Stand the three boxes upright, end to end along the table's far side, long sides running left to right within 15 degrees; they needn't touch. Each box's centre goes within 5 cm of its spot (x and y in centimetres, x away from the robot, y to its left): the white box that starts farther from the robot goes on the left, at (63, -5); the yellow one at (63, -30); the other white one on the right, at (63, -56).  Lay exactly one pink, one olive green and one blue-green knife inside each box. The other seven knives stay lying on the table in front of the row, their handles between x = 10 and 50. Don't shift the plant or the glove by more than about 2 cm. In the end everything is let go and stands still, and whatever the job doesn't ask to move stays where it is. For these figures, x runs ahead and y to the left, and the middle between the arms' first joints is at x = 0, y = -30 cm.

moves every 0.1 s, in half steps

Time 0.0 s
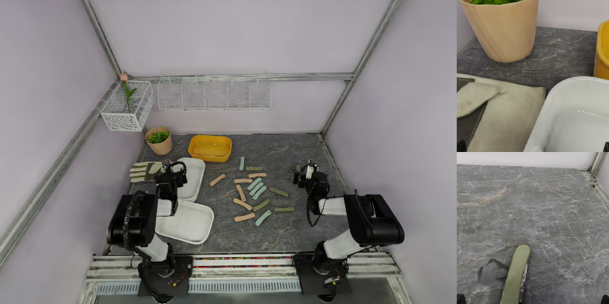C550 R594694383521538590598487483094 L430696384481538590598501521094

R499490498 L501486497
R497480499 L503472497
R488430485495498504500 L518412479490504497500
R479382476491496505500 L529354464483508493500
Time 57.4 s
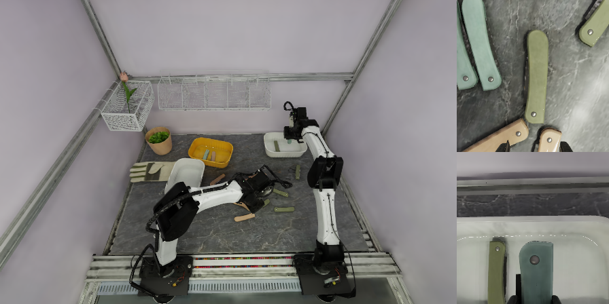C550 R583689443506582557600495497023 L530701340531594515553496415035

R479486507507494502490 L506474504507502491500
R481486507505496502490 L503474503505502492500
R481488505505496502490 L504474501505504492500
R482488504505496502490 L503474503505502492500
R482488504503496503490 L503474503505502492500
R482488504503496503490 L503474501505502492500
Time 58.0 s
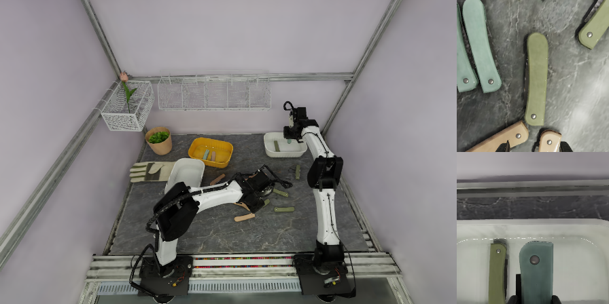C550 R583688444506581558600495497023 L531701340532594515553496415035

R482488504503496503490 L503474501506502494500
R482490502503496503490 L503474501506502494500
R483492500 L503474503505502492500
R484494502 L501474504505502492500
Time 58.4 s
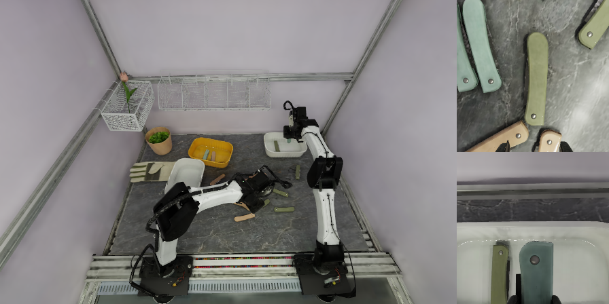C550 R582688444505581558600496498023 L531701340532594515553496415035

R485494501 L501474504505502492500
R487494500 L503474503506502494500
R487492500 L503474503506502494500
R487494500 L503474503506502494500
R487492500 L501474504506502494500
R489494500 L501474504506502494500
R489494500 L502474506506502494500
R487494500 L502474506506502494500
R487492500 L501474504506502494500
R490492502 L503472503505502492500
R490492502 L501474504506502494500
R487492500 L501474504506502494500
R489502500501498502490 L508484505506502494510
R487512500498498501490 L514494510506502494510
R489534500494496502490 L525516516506502494506
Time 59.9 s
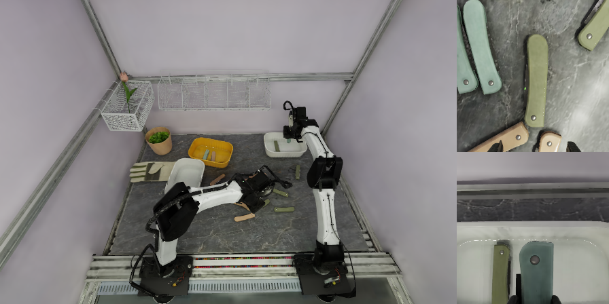C550 R582688444505581558600496498023 L531701341533593516553496415045

R489554500490496502490 L533538520504502494500
R487570500487496500490 L538560522
R489574500489496500490 L542566523
R490568497492498501490 L543554525504500494500
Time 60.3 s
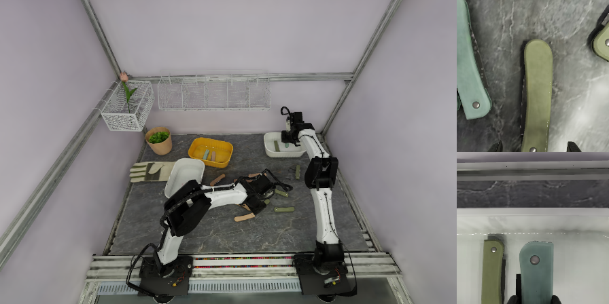C550 R582700443505585552600495499023 L534713343531594514553496415045

R489558498494498500490 L546538526507500491500
R489550504 L543520525509500488500
R489548506 L538510522509500488500
R489542504 L530500519507500491500
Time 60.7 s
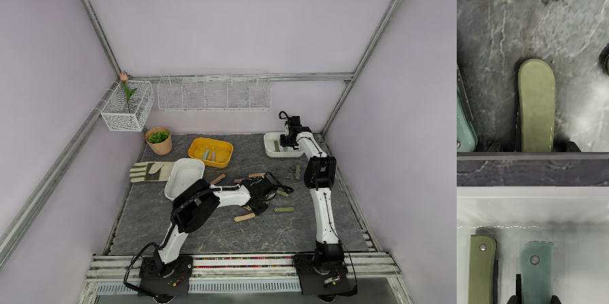C550 R582707443505587550600495499023 L538718345533593516552496415045

R489534504 L523502515504500494500
R489518506 L515502512
R489510506 L511502507
R491508503 L508502505
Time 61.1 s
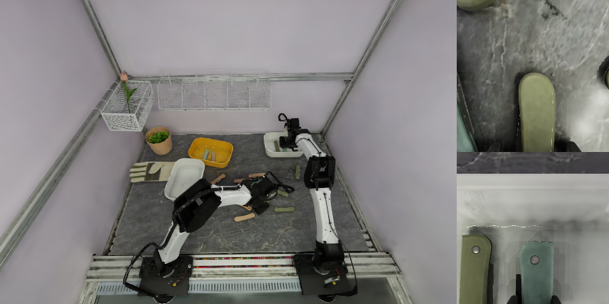C550 R582710443505586550600495499023 L540718345534593516552496415045

R490506502 L508502505
R489508500 L508502505
R489508498 L508502505
R489506500 L506502506
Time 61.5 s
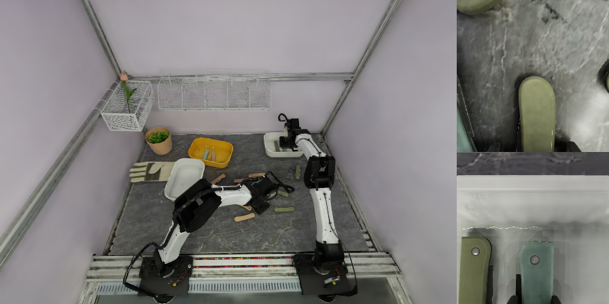C550 R582710443505586550600495499023 L540718346534593517552496415045

R489506500 L503502503
R489504500
R489504500
R489504500
R489504500
R489504500
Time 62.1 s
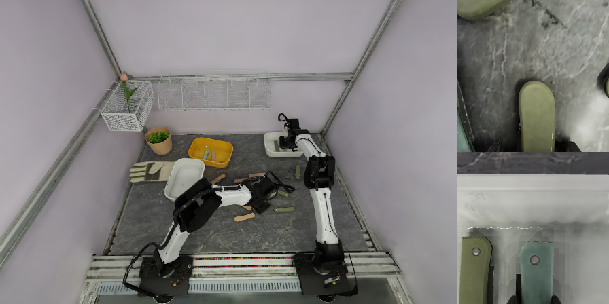C550 R581710443505586551600495499023 L541718346535592517552496415045

R491504499
R496502499
hold
hold
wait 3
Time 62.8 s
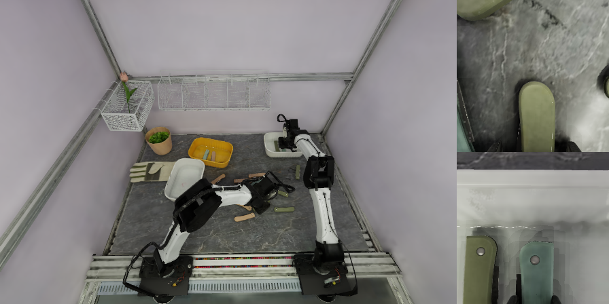C550 R580711443504586551600495500023 L541718346535592517552496415045

R499498498501500502514 L498502501500500500460
R500496500501500502514 L500502500500500500460
R500494500501500502512 L499502496500500500475
R501488502 L499502496500500500478
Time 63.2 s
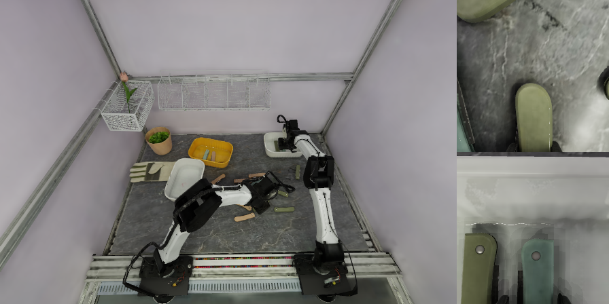C550 R580712443504587550600496500035 L541718346535592518552496415023

R501488502 L497502499500500500478
R501488502 L497502499500500500478
R503488501 L499490496
R503488501 L501480496
R503488501 L505444490500504500490
R503488501 L510408486
R503478501504500499500 L512376485
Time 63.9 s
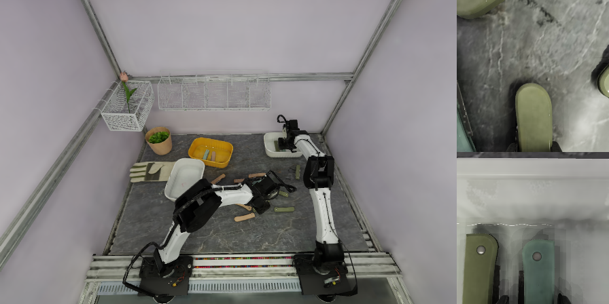C550 R580712443503586550600496500035 L541717345533593516552496415023

R503468501506500500500 L511350490501500496490
R503432501508500499500 L477358500499482496490
R501394504511500500500 L443378508494464500490
R496358499513496500500 L397402514487438505490
